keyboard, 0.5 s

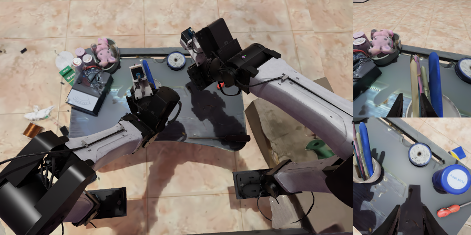R 75 570 292, -29 88 38, 80 0 60, 31. L -98 628 278, -30 45 84, 95 4 32, 25. Camera 966, 3 97 26, 100 -3 0

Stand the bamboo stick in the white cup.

R> x1 L> a61 r25 s13 k11 e3 l3
